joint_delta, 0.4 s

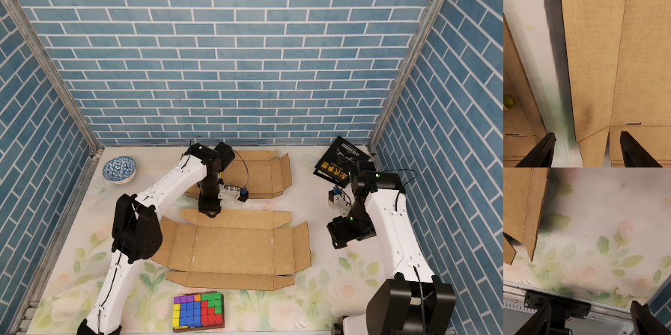R joints -5 82 77 -85 0 -25, 229 -326 170, -2 1 -100, 33 -94 -1, 73. L joints -33 139 132 -83 0 60, 397 54 74, 0 0 -100, -100 5 0, 62. Camera -119 -62 895, 64 -1 -77, -1 -100 0

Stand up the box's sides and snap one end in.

R500500500500500500501 L501491388611496503499
